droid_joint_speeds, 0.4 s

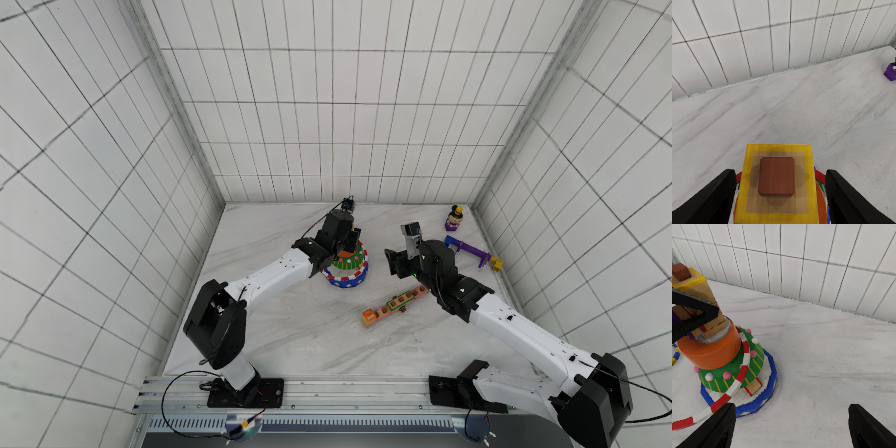R joints 41 64 48 -10 14 6, 327 -123 248, 85 31 -43, 34 -94 0, 73. L joints -40 95 75 -13 -16 -10, 406 25 240, 80 -31 -52, -37 -93 -1, 56. Camera -129 61 893, 65 0 -76, 0 -100 0

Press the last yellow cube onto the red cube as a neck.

[0.00, 0.00, 0.00, 0.00, 0.00, 0.00, 0.21, 0.00, -0.01, -0.01, 0.00, 0.00, 0.00, 0.39]
